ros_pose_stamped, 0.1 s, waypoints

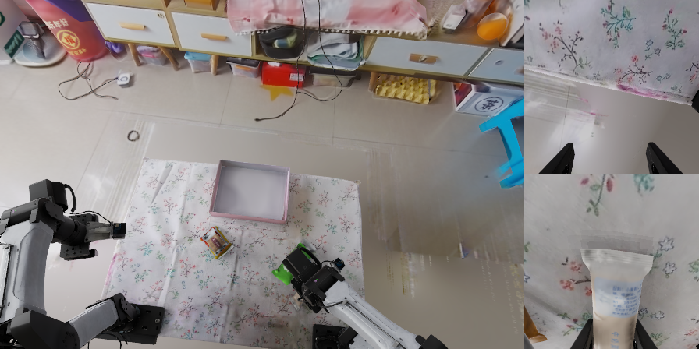R 119 -190 15, -1 -1 -100, -72 -69 1, 33. L 180 410 124, -1 0 -100, -97 -24 0, 62. Camera 70 -48 920, 41 3 -91, 10 -99 2
right_pose: {position: {x: 0.1193, y: -0.1897, z: 0.0151}, orientation: {x: 0.920, y: -0.392, z: -0.002, w: 0.005}}
right_gripper: {position: 0.0327}
left_pose: {position: {x: 0.1797, y: 0.4099, z: 0.1237}, orientation: {x: -0.788, y: 0.616, z: 0.004, w: 0.000}}
left_gripper: {position: 0.0623}

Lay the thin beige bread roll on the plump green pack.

right_pose: {position: {x: 0.1197, y: -0.1892, z: 0.0148}, orientation: {x: 0.919, y: -0.395, z: 0.001, w: 0.001}}
right_gripper: {position: 0.0310}
left_pose: {position: {x: 0.1798, y: 0.4093, z: 0.1237}, orientation: {x: -0.786, y: 0.618, z: 0.006, w: -0.002}}
